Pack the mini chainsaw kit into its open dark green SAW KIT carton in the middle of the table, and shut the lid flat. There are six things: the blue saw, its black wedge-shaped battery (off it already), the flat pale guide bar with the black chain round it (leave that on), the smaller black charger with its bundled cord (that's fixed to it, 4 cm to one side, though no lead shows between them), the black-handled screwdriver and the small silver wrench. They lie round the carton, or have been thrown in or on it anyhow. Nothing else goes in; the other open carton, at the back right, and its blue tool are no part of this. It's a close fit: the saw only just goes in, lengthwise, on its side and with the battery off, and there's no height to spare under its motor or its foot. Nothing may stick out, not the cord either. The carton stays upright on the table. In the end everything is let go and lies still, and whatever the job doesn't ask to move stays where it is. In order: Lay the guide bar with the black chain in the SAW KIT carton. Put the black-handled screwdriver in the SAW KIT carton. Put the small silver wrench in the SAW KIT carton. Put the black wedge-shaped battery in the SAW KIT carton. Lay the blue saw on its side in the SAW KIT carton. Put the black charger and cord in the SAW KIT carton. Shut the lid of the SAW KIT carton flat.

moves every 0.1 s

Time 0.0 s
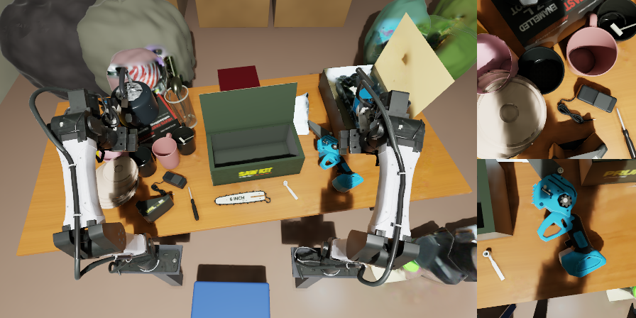C559 R586671366503590544600499495092 L408671370499588547600500501092

R495503499499497500478
R490506498498495500478
R479512495497489500490
R468516492496483500500
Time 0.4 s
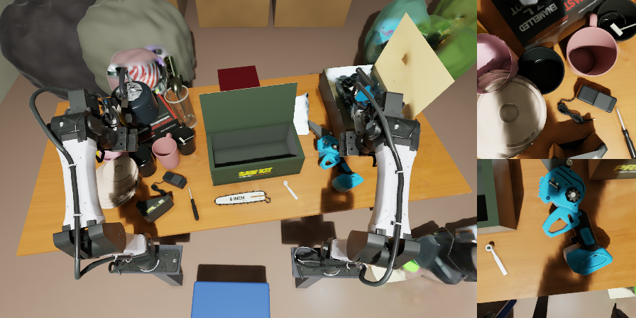C559 R582675365500592540600500501071 L408671370499588547600500501092

R462517490496479499500
R460515489497477499500
R469508491499482499500
R469509492499482499500
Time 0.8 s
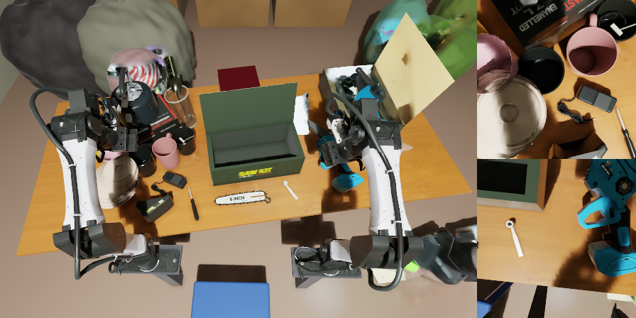C559 R571681363493594532598500522071 L408671370499588547600500501092

R467511491499481499500
R472509492499484499500
R471510492499483499500
R467512492499482499500
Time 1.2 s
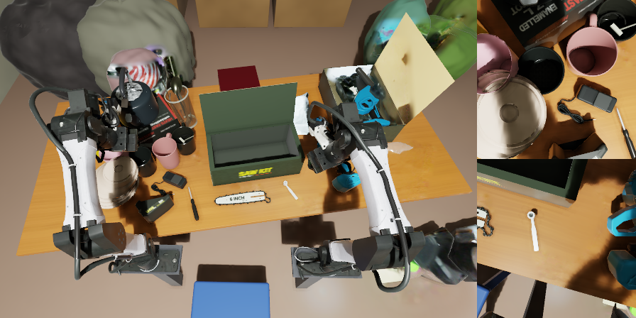C559 R560686361489596527592500540071 L408671370499588547600500501092

R472511492499484499500
R472512492498484498500
R469514493498482498500
R474513494498484498500
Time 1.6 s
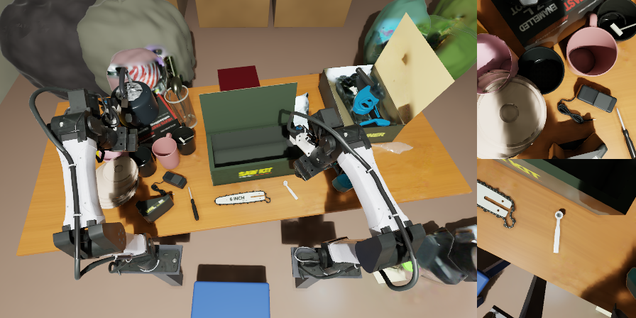C559 R550691358486597521583500556071 L408671370499588547600500501092

R473516494497484496500
R469518493497482496500
R474515495497485496500
R474517495497484496500
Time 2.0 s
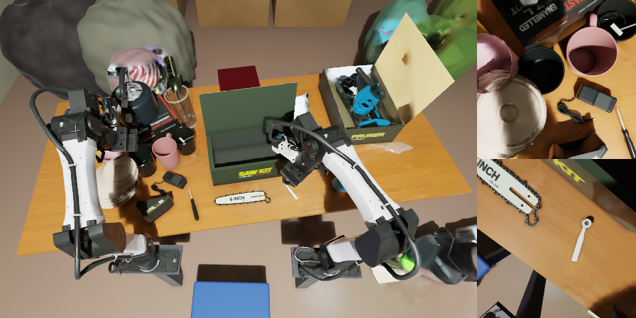C559 R540696356485598514572501570071 L408671370499588547600500501092

R471518494498482495500
R475515494498484496500
R475517495498484495500
R471519496499482495500
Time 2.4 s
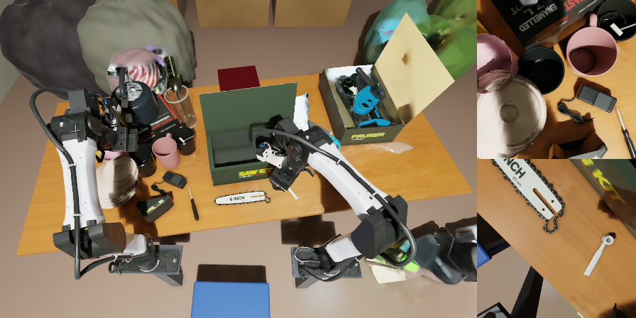C559 R531702354487599508558501581071 L408671370499588547600500501092

R475516496499484495500
R475519498499483494500
R473520501500482494500
R476516502500484495500
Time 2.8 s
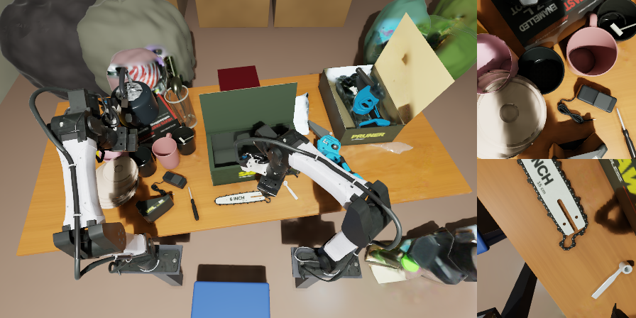C559 R522710352492600501542503591071 L408671370499588547600500501092

R475516505501483496500
R471515509503481497500
R473512509503483498500
R472515508502482496500
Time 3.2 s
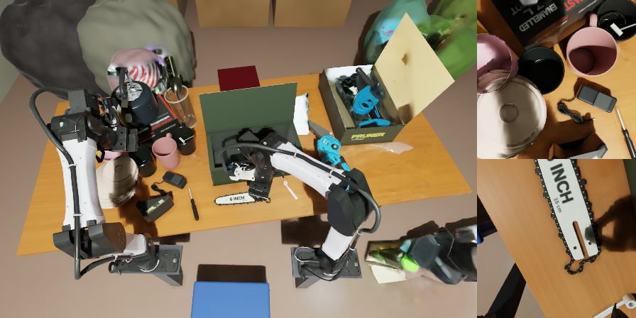C559 R514717353497600497527503596071 L408671370499588547600500501092

R471513510503482497500
R471512510503483498500
R476511508503485497500
R478508508504486498500
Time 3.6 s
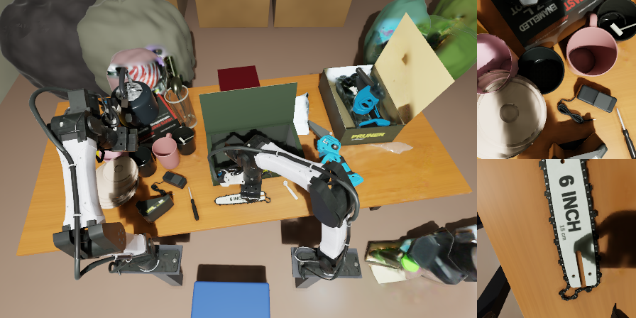C559 R507723354502600496511504599071 L408671370499588547600500501092

R479506508504488499500
R482505508503489499500
R485503508503491500500
R486501507503493500500
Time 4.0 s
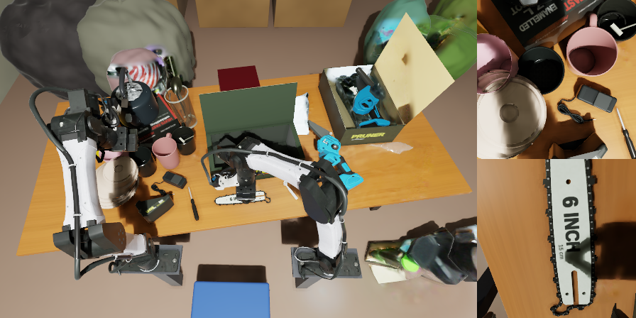C559 R503727354504600496502503600071 L408671370499588547600500501092

R487501506503493500500
R486501507503493500500
R487502506503493500500
R487502506503494500500
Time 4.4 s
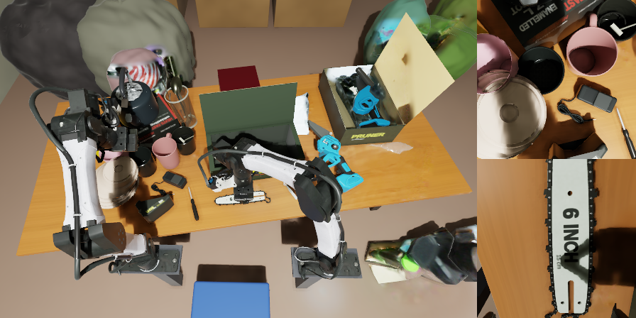C559 R501728355506600497497503600071 L408671370499588547600500501092

R489499506503495500500
R490497506503497501500
R492496505503498501500
R493496505503498501500
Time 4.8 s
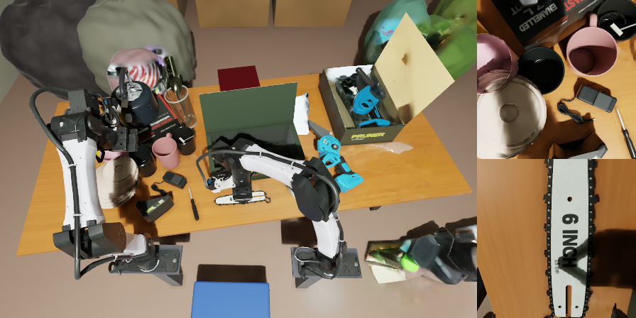C559 R500729355506600497496503600071 L408671370499588547600500501092

R493496505503498501500
R493496505503498501500
R495498503
R497499502
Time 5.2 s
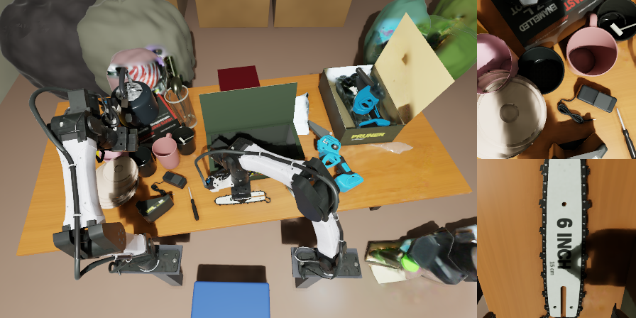C559 R499728356505600499494501600071 L408671370499588547600500501092

R498500501
hold
hold
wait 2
R500506501
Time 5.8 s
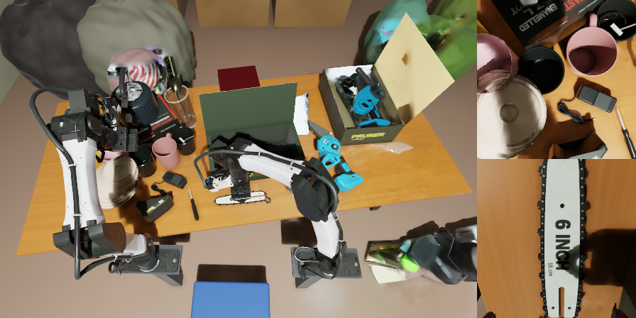C559 R498728356505600500494500600071 L408671370499588547600500501092

R500512501
R502524501
R506533498498500498500
R511531495496500496500
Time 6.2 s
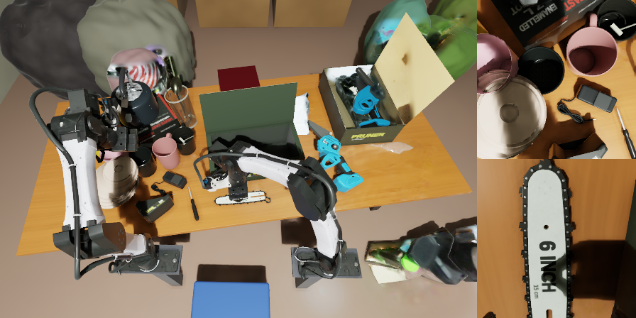C559 R496733358502600503493497600071 L408671370499588547600500501092

R512528493496500496500
R510524495497500497500
R510523495497500497500
R511519494497501497500
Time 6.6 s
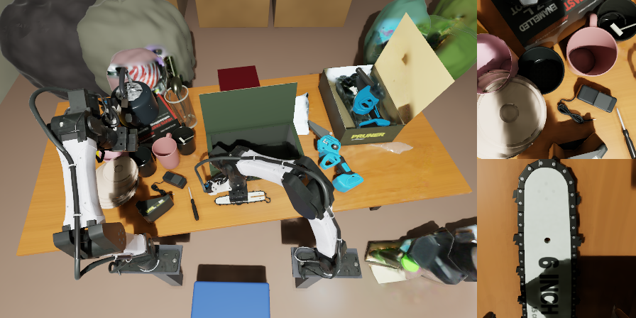C559 R496739358502600502492498600071 L408671370499588547600500501092

R511517494497501497500
R511515495497501497500
R510516495497501497500
R511517494497501497500
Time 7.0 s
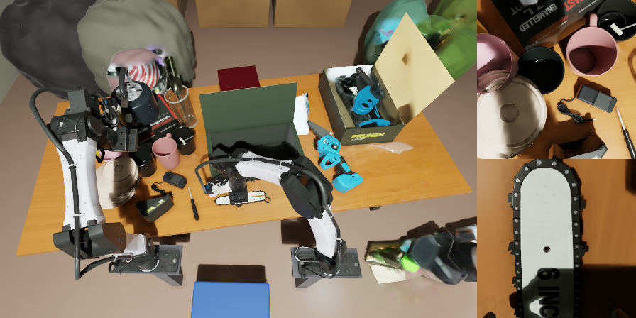C559 R496742358502600503492498600071 L408671370499588547600500501092

R511515494497501497500
R511515494497501497500
R510515495497501497500
R511513494497501497500
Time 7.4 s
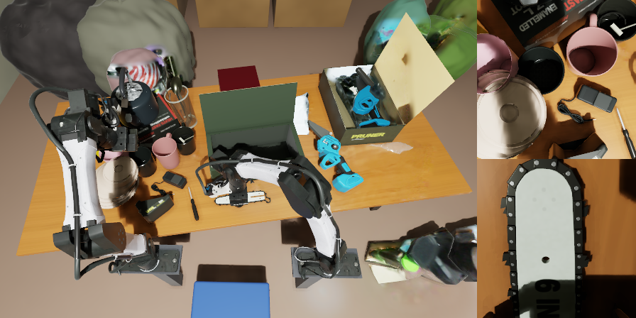C559 R496744358503600502492498600071 L408671370499588547600500501092

R511511494497501497500
R511508494497501497500
R511508494497501497500
R511508494497501497500
R511508494497501497500
R510508494497501497500
R510508493498500497500
R510508493498500497500
R510508493497500497500
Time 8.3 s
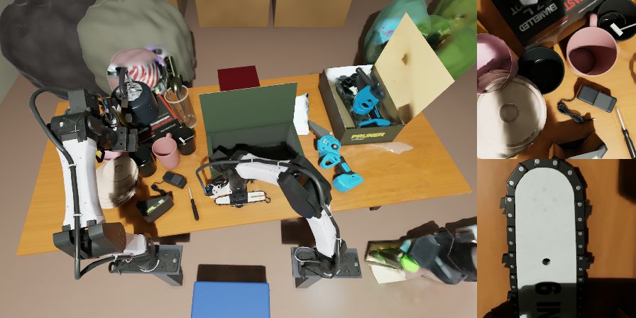C559 R496745358502600503492498600071 L408671370499588547600500501092

R510508494497500497460
R510508493497500497460
R509508494498500497460
R508508494498501497460
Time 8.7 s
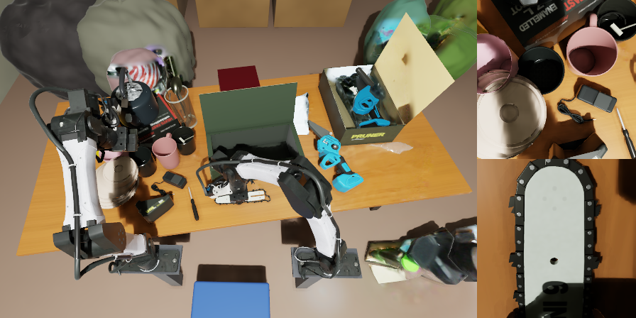C559 R496745358502600503492498600044 L408671370499588547600500501092

R508508494497501497460
R509508494497501497460
R508508494497501497490
R508508494497500497490
R508508494497500497490
R508508494497501497490
R508508494497501497490
R508508494497500497490
R508508494497500497490
R509508494497500497490
R508508494497501497490
R509508494497501497490
R509508494498501497490
R509508494498501497490
R509508494497500497490
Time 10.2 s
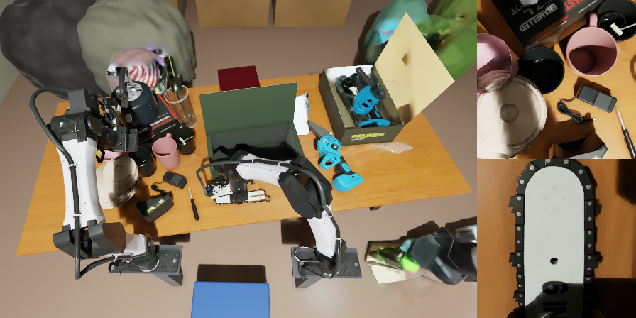C559 R496745358502600503492497600043 L408671370499588547600500501092

R508508494497500497490
R508508494497501497490
R507506495497501497490
R506505496497500497490
R503500499497500497490
R499495501498501497490
R497482504
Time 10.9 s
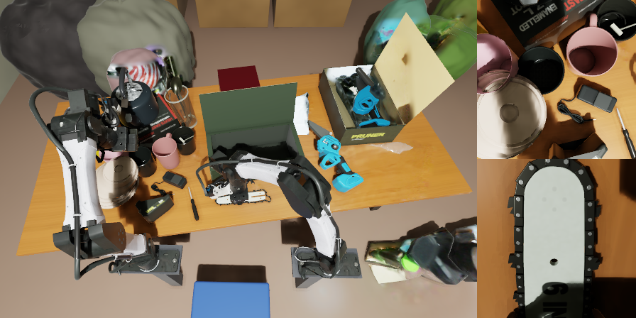C559 R497745357505600500492500600043 L408671370499588547600500501092

R495470505
R494456508503500503490
R491447512506500506490
R493442512508500506490
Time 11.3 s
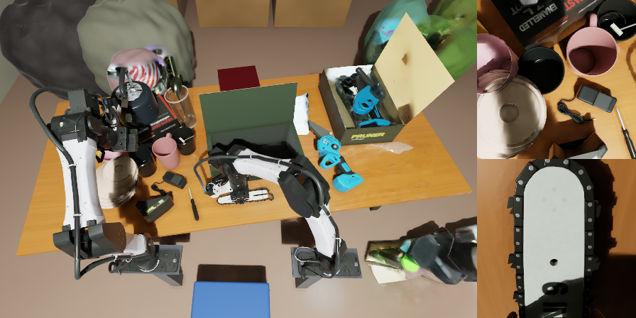C559 R499739356511599496492505600043 L408671370499588547600500501092

R495434513510500508490
R495428514512500509490
R497425514513500510490
R497438513512500509490
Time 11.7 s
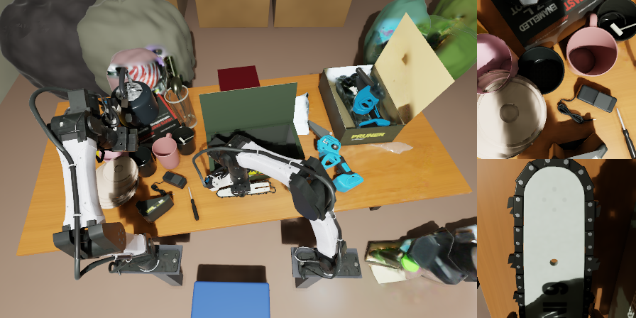C559 R499724357509600501491499600043 L408671370499588547600500501092

R501442519512500508490
R505443525512500507490
R506446527512500508490
R507454536513499508490
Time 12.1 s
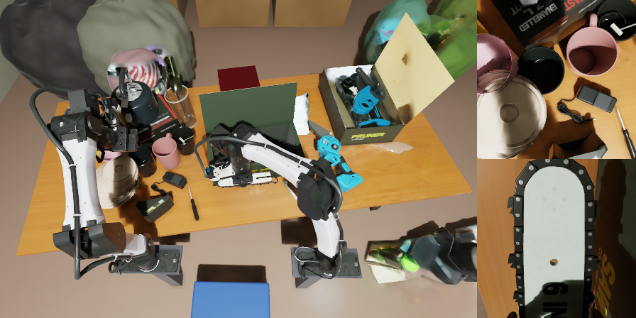C559 R500715363506600507491493599043 L408671370499588547600500501092

R510462541512499507490
R511467547512499506490
R508473536510499505490
R508480535508498503490
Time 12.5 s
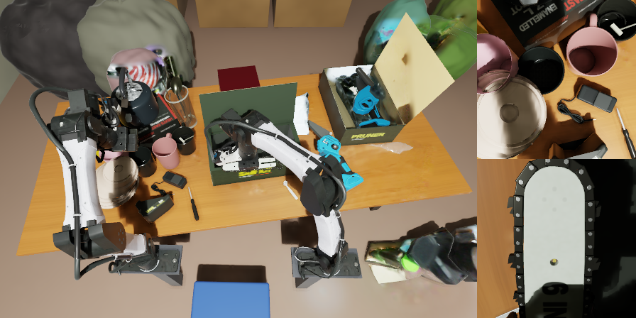C559 R504709374503599515492486599043 L408671370499588547600500501092

R507485539508498503490
R508486547509498504490
R508485540508499503490
R507484540509498503490
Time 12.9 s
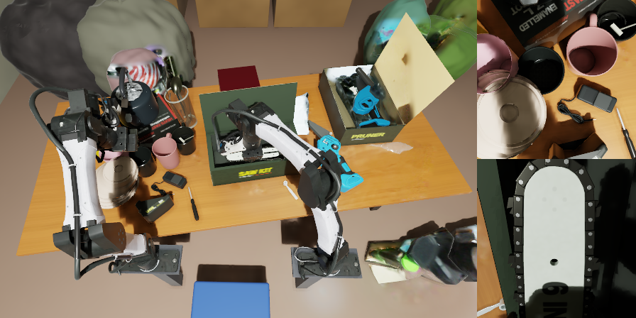C559 R508710386502598518491482598043 L408671370499588547600500501092

R507484543509498504490
R509484548510498504490
R507484538508499503490
R506492532508498503490
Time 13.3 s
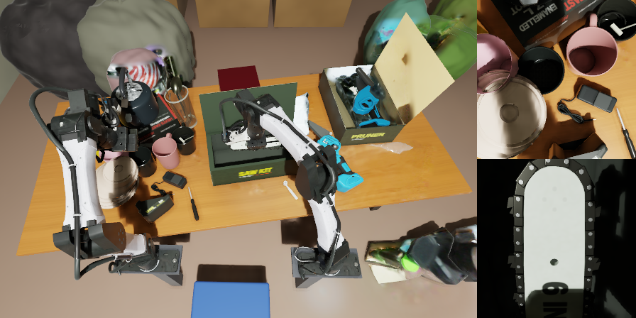C559 R511711397500597523491477597043 L408671370499588547600500501092

R504499531508498503490
R504513523507499503490
R507529512
R506536504 L505506497499499500460
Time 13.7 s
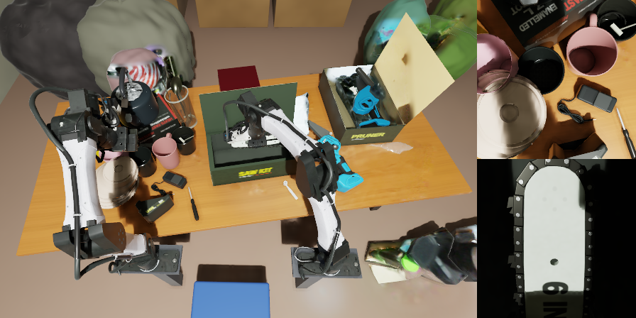C559 R511720404498596528490472595043 L408672370499589546600500501082

R503528504 L510512494499498500460
R501519509 L517521489498496500474
R502517510 L522524484498494500492
R502517511 L522524482498492500500
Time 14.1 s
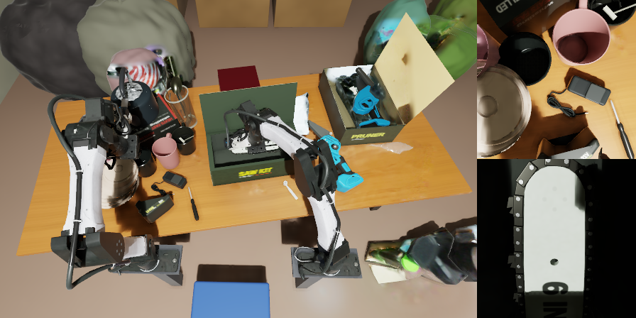C559 R511730405498596529489471595043 L415679367500590543600500501046

R502516511 L521526483498490500500
R501513511 L521527483497489500500
R500511511 L521529483497489500500
R500505510 L514520488499489500500
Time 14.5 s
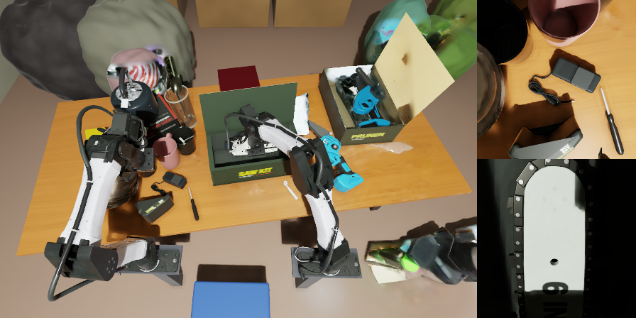C559 R511737407498596528489472595043 L424689361498592538600500505046

R501503508 L513520488499489500500
R501502508 L516523487499489500500
R500503508 L521528484498489500500
R501501507 L514520489499490500500
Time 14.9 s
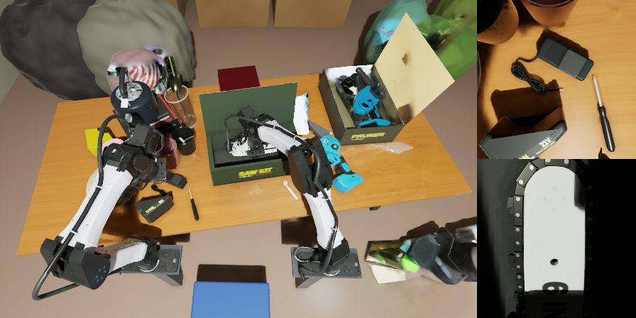C559 R511740408498596529489471595043 L431698356496594534600501510046

R501500505 L513520490500489500500
R501499505 L516523489500489500500
R501501505 L521529484498489500500
R500500504 L514521489499490500500
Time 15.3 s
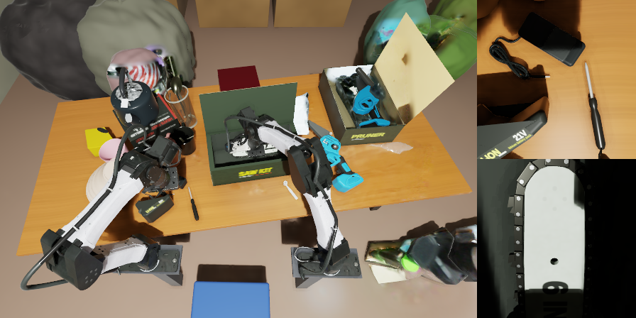C559 R512741409500596530489471595043 L438706351494595531599501515046

R500500504 L514521490500489500500
R500500504 L517525489499489500500
R500500503 L521531485497489501500
R499499504 L514524489498490501500
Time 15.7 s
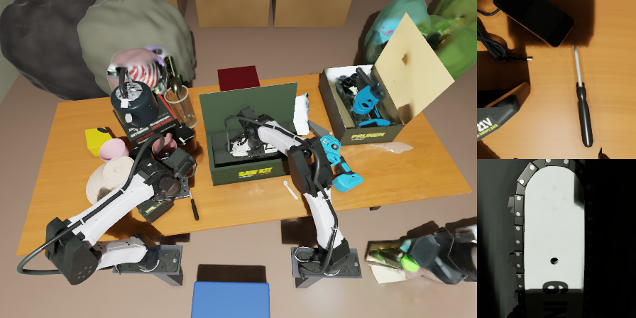C559 R512741409500595530489470595043 L445714347493596528598501520046

R500499504 L512522491499490500500
R499499503 L512520492500491500500
R499499503 L512521491499492501500
R499499503 L510518492499492501500
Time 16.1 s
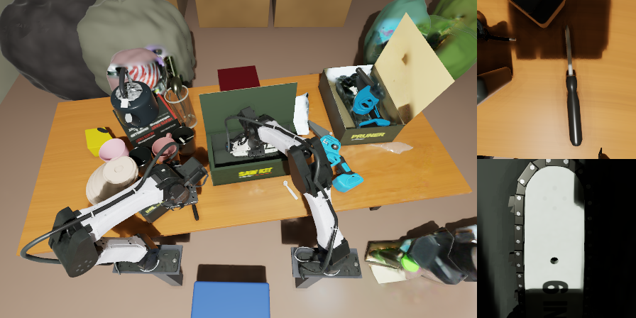C559 R512741409499595530489470595043 L450720344492596525597501525046

R499499502 L507515494500493501500
L505512495500494501500
R499499501500500501514 L504510496500495501500
R499500501500500501509 L503509497500496501500
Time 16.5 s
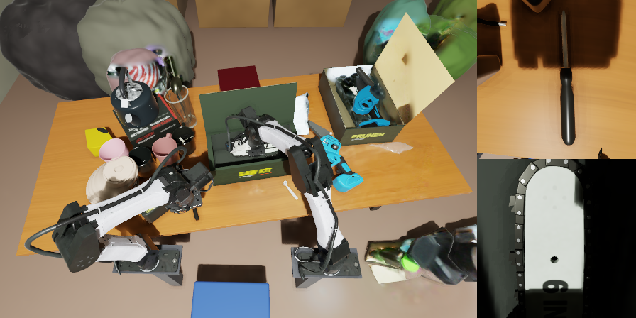C559 R512741409498595530490470595048 L452723342492597524596501529046

R499499501500500501508 L503509497500497501500
L503509496500497501500
L504509496500497501500
L503508497500497501500
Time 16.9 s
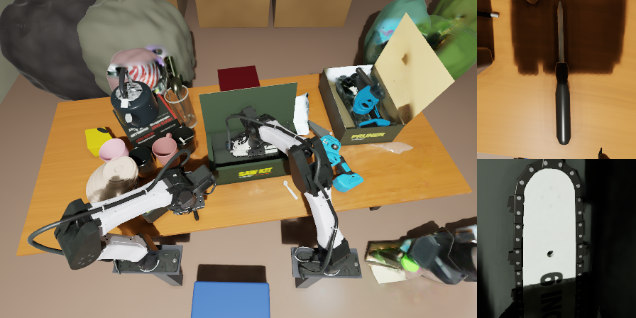C559 R512741410497595530490470595052 L454725341492597523595501530046

L501506498
L499505499
L498504499
L498504499
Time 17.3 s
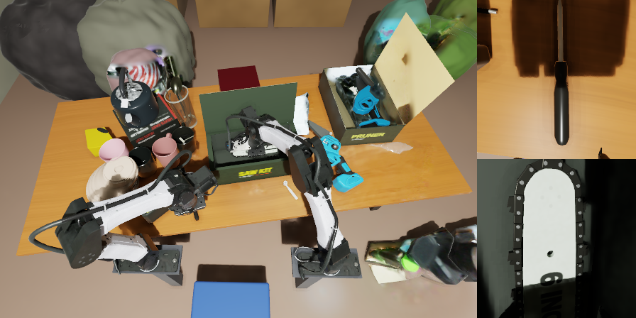C559 R512741410497595530490470595052 L454726341491597523595501532046

L499503499
L499503499
L499502500
L499502500
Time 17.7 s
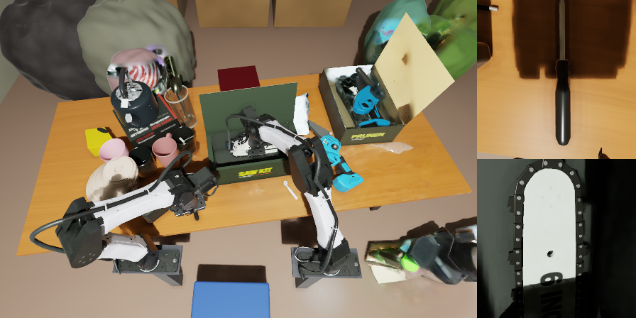C559 R512741410497595530490470595052 L454726340491597523595501532046

L499501501
hold
hold
hold
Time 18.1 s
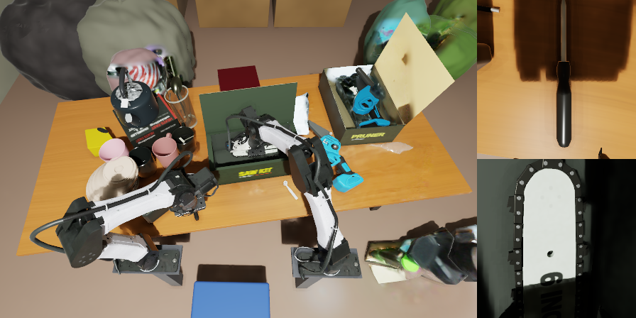C559 R512741410497595530490470595052 L454726341490597523595502532046

R500497500
R499494501
R499487500
R499480501
R498468497
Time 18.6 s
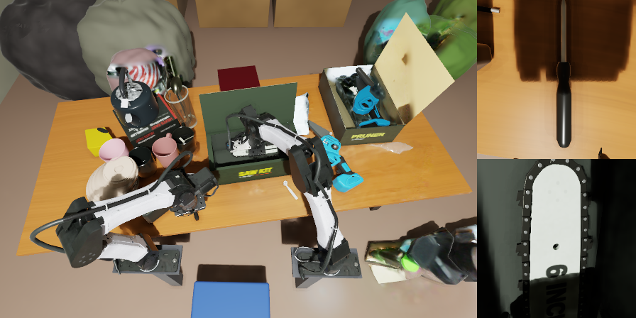C559 R512739408499596527490473596052 L454726341490597523595502532046

R499457493
R498446492504499501500
R496433495506500503500
R495426500509500504500
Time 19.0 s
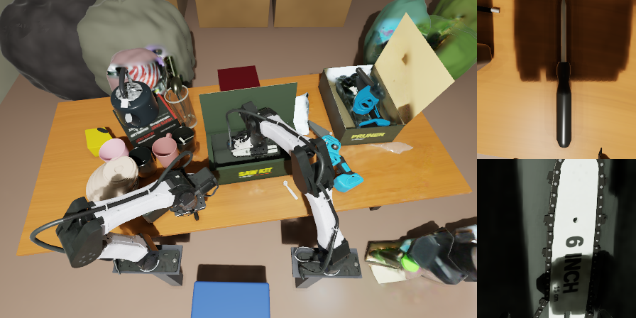C559 R514732405501597522489478597052 L454726341490597523595502532046

R494426500509501505500
R495429498508502505500
R495437498507502504500
R498444491506507507500
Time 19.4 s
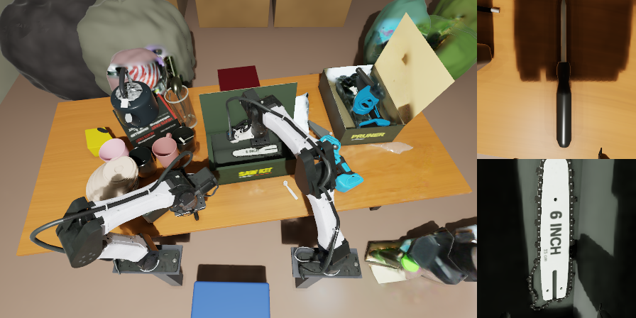C559 R514717405500597524491476597052 L454726341490597523595502532046

R501450484504511509500
R506461474502517512500
R509470468501521514500
R512478464500524516500
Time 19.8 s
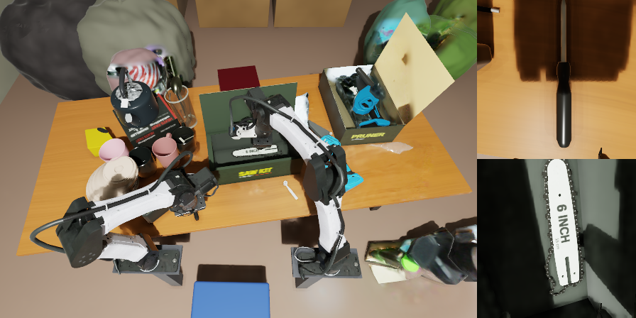C559 R516710398495597525507476597052 L454726341490597523595502532046

R512483462499525516500
R514484462499526517500 L500505501
R515485464500527517500 L500510502
R516485464501527517484 L498520504
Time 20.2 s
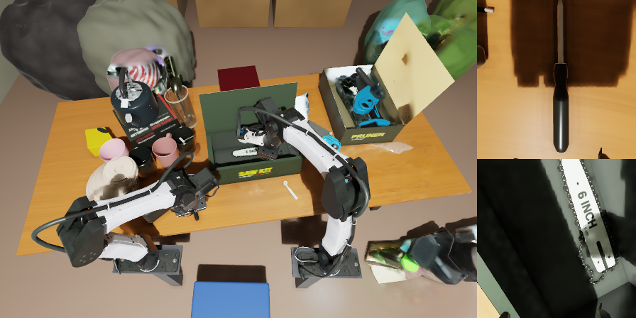C559 R521709386487596526533480592048 L455729341491597524595501532046

R516486464501527517484 L497527506
R516488464502527517493 L495530506
R516490465503527517500 L494529506
R517496469504527517500 L494524505
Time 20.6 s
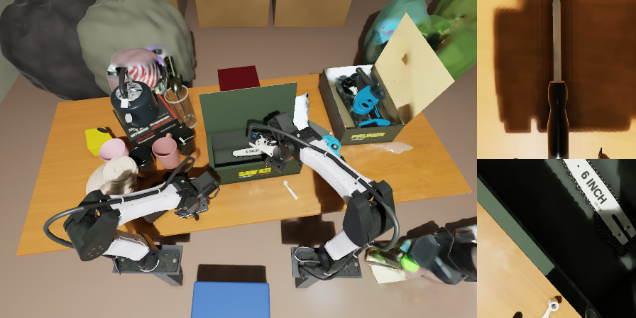C559 R527707376479592533558484580037 L454739344491596525595501532046

R517502473504526516500 L495521504
R518512479504526515500 L496514502
R519519483505526515500 L497510501
R522524486506526514500 L498505501
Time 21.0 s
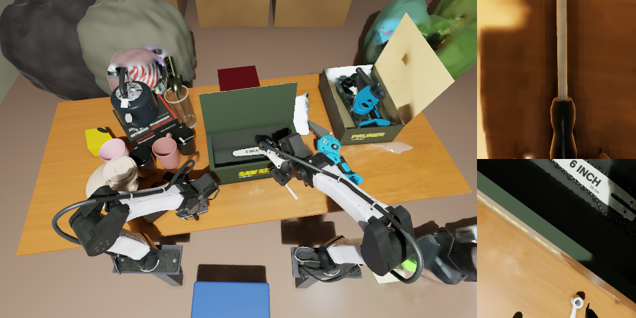C559 R531713369473585544577491564037 L454743344490596524595501532045

R523525487506526512500 L498503501
R525525489507526511500 L498502500
R525525491508527510500 L498502499
R525525491509526509500 L497502499
